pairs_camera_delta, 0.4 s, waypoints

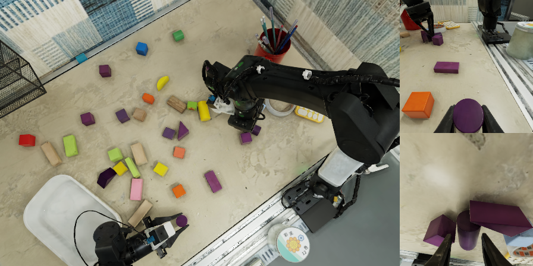R 141 -27 756, 21 37 90, 45 -86 25, 37. L -49 233 673, 85 -37 38, 48 84 -24, 30. Camera 762, 0 -26 -96

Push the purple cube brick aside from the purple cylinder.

R: position x=-6 y=+0 z=+22 rotation rx=+1.5 ry=-1.0 rz=+0.8 grip=-1 | L: grip=-3
